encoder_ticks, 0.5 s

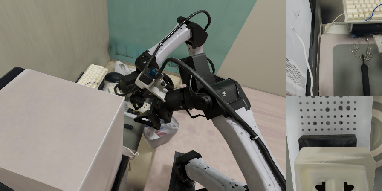R joints 50 113 87 -59 9 56, 270 9 67, 17 -3 -99, -11 -99 1, 46. L joints -50 42 68 -70 -39 -32, 189 217 315, 84 -2 -54, -2 -100 1, 92. Camera 99 542 722, 18 -66 -73, -96 -28 1
2616,3339,3034,1379,2152,2690,46,1484,2531,2820,1256,1609,1688,92

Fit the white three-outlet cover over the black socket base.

2621,3344,3026,1399,2154,2681,35,1484,2531,2820,1256,1609,1688,92
